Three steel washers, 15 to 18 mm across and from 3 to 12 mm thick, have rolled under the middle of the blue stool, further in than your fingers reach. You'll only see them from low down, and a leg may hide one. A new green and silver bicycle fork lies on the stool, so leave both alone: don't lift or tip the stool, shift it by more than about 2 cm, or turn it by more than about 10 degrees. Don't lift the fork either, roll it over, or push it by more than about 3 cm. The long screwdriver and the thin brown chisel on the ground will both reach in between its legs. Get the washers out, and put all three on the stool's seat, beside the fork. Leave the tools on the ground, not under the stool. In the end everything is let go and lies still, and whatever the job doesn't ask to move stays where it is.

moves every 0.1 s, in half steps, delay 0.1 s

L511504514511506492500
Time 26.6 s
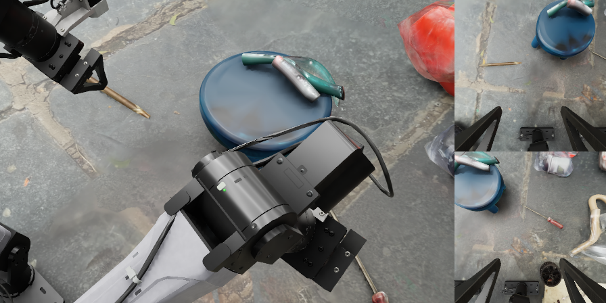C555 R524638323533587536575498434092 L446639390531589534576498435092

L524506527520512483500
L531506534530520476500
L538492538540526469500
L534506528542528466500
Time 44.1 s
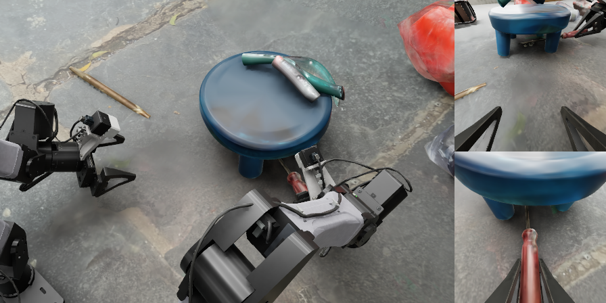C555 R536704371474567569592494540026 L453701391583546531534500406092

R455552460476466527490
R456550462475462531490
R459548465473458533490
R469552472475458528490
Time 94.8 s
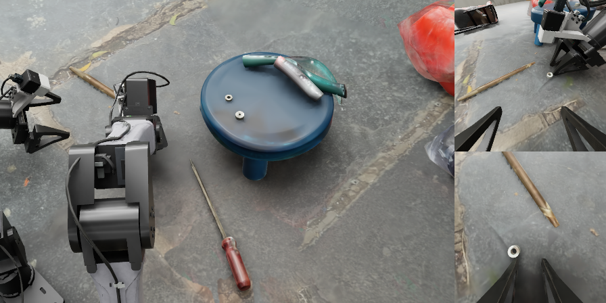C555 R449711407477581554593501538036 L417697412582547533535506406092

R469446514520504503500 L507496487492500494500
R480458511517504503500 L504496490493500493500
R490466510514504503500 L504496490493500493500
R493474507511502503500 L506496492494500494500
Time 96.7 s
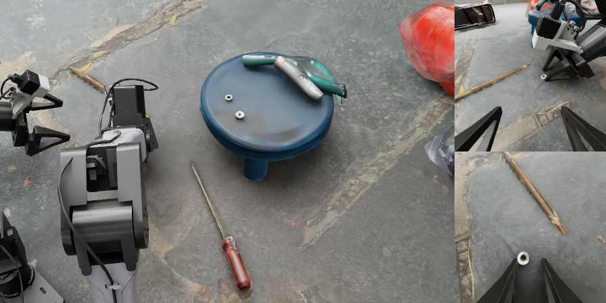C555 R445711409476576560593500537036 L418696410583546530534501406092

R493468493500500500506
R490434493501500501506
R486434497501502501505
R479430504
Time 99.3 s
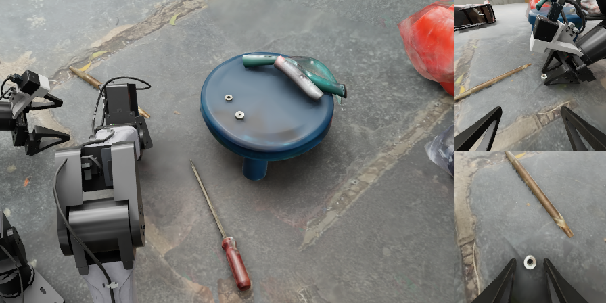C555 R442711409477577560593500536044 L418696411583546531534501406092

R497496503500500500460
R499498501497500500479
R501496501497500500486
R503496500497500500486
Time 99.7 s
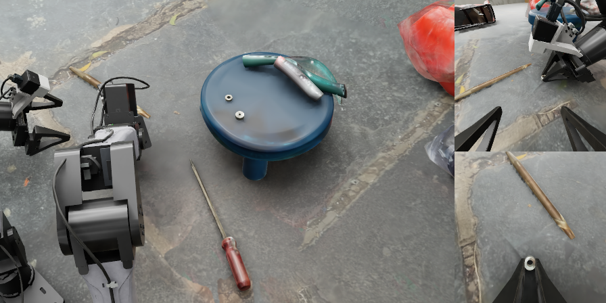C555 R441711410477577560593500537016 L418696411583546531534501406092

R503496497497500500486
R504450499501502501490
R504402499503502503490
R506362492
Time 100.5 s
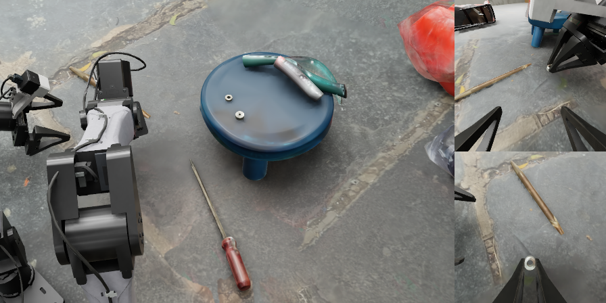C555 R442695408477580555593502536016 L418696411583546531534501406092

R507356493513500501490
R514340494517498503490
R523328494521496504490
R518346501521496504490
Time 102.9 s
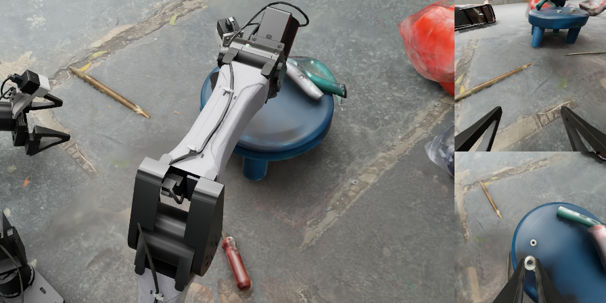C555 R504669405478578558594502534016 L418696411583546531534501406092

R569486513516490496490
R559490517516492496490
R537504517516492496490
R516510513514494497490
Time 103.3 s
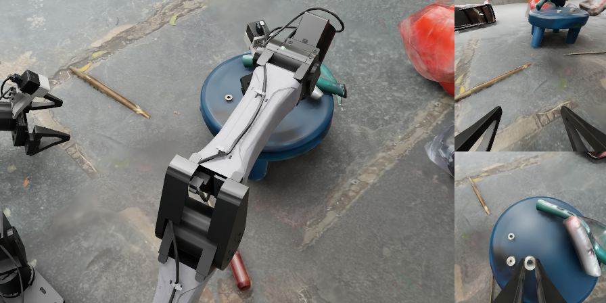C555 R514672407478578559594500534016 L418696411583546531534501406092

R503508511514494497490
R503496514516494496490
R503480517518494496490
R503476517520494494490
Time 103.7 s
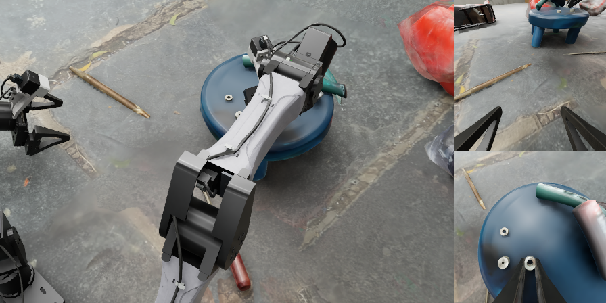C555 R514679406477580556594503534016 L418696411583546531534501406092

R501484513516494496490
R500484511514496497490
R503480511516496496490
R503486508513496496490
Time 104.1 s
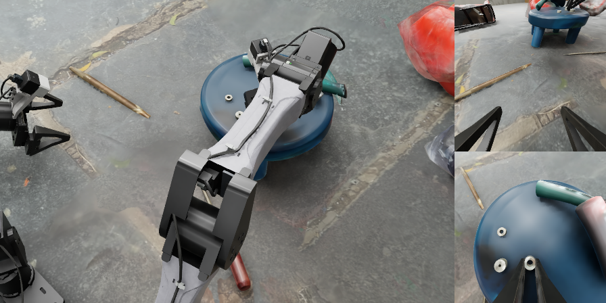C555 R514681406477579556594503534016 L418696411583546531534501406092

R501492504508496497490
R500490500507496499490
R500492500507498499490
R500492500507496499490
R500490500507496499490
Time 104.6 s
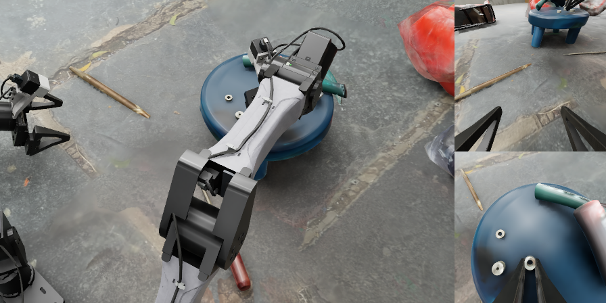C555 R515681407477578558594502535016 L418696411583546531534501406092

R500490497506498497490
R500490497506498497490
R500492497
R500492497
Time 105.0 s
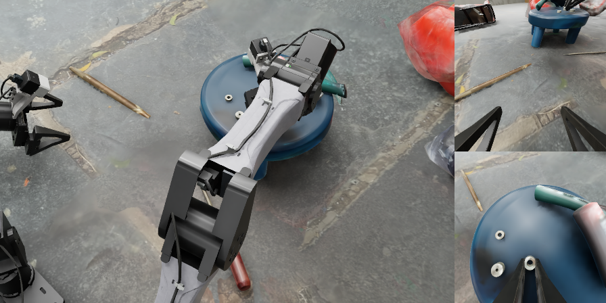C555 R515681407477577559594501535016 L418696411583546531534501406092

R500492497
R497492497
R497492497
R497492497
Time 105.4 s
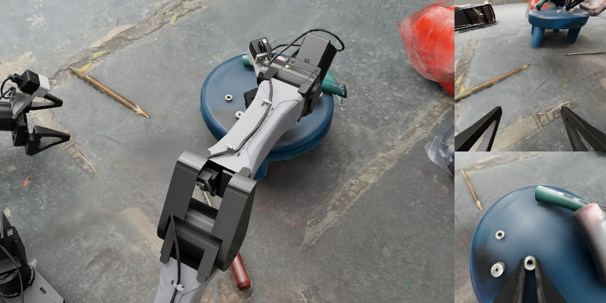C555 R514681407477577559593500536016 L418696411583546531534501406092

R499492499
R499492499
R499492499
R499492499
R500492500
R500492500
R501492501
R500492500
R500492500
R500492500
R500492503
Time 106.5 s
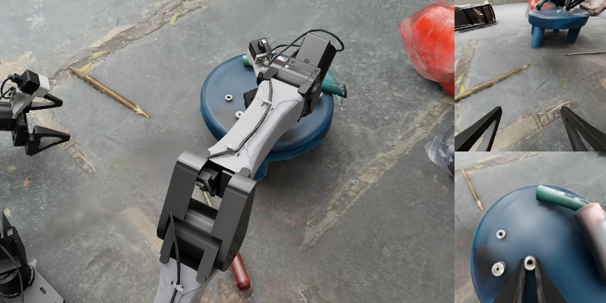C555 R514681407477577559593501536016 L418696411583546531534501406092

R500494503
R501494504
R503494503
R503492503503500500520
R501492504503500500520
R497470492497498503520
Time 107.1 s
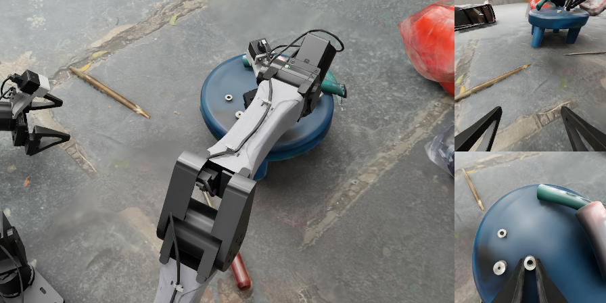C555 R514681406476578559593501536034 L418696411583546531534501406092

R493450479490498507500
R504418470497498503500
R513416462501498501500
R523440446499500501500
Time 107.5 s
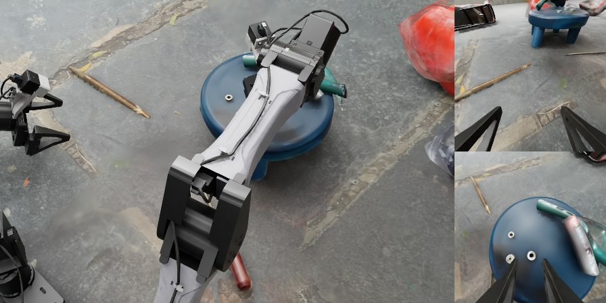C555 R514670405477577559593500537038 L418696411583546531534501406092

R530436439
R521444459
R508460477
R496484490
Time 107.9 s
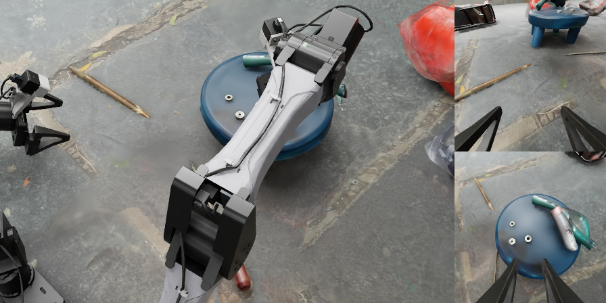C555 R519662398478578559594500535038 L418696411583546531534501406092

R494496494
R494496500
R496496501
R497494503
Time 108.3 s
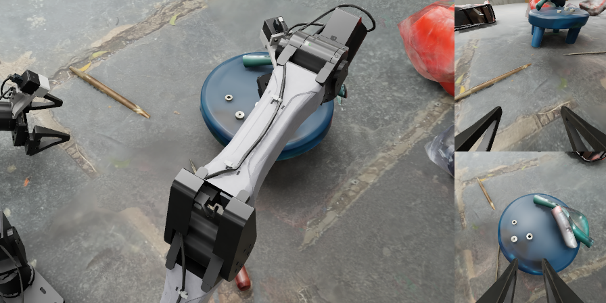C555 R519661396477578558593501536038 L418696411583546531534501406092

R500496503
R500496503
hold
hold
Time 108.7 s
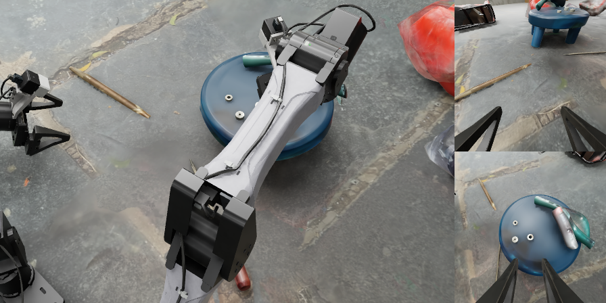C555 R518660397476577559593501536038 L418696411583546531534501406092

hold
hold
hold
hold
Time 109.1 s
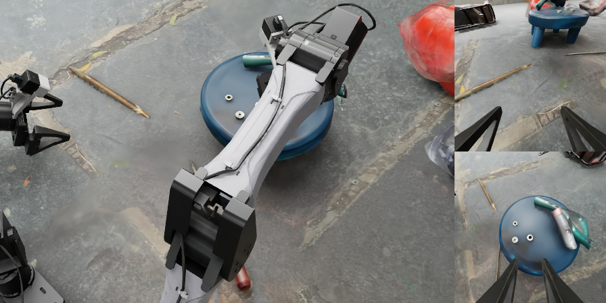C555 R518660397476577559593501536038 L418696411583546531534501406092

hold
hold
hold
hold
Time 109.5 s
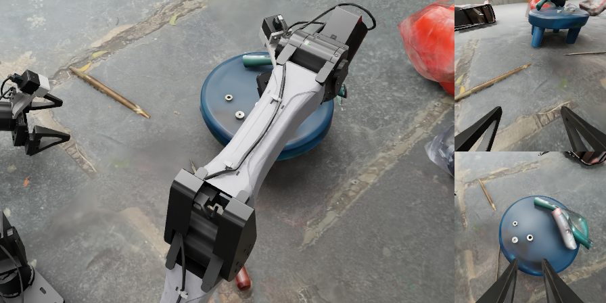C555 R519660397476577559593501536038 L418696411583546531534501406092

hold
hold
hold
hold
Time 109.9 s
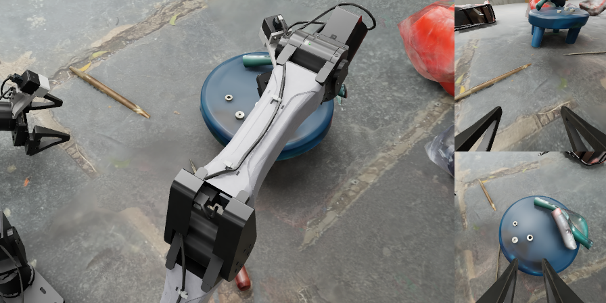C555 R519660397476577559593501536038 L418696411583546531534501406092

hold
hold
hold
hold
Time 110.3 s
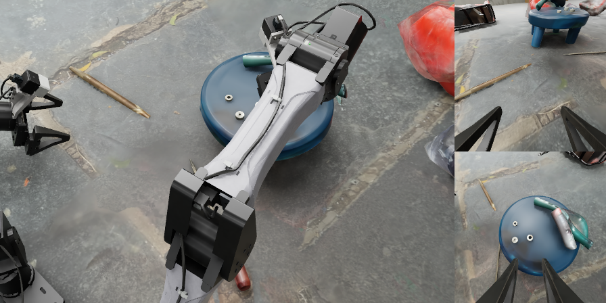C555 R519660397476577559593501536038 L418696411583546531534501406092

done
